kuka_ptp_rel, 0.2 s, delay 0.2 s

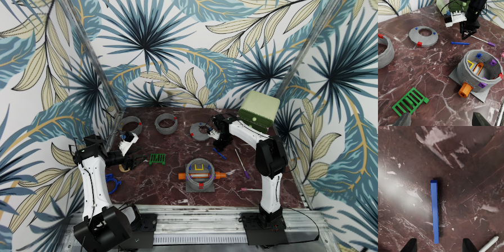R joints 24 119 95 -63 2 -18, 374 -146 64, 3 -1 -100, 67 -74 3, 43. L joints 28 67 63 -77 60 68, 239 266 254, 45 -74 -50, -78 -60 18, 59. Camera -99 68 890, 61 -2 -79, -1 -100 2

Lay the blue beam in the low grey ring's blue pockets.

R: PTP_REL {A1 0.03, A2 0.09, A3 0.18, A4 -0.09, A5 -0.10, A6 -0.04}
R: GRIP(44.1)
L: GRIP(60.0)
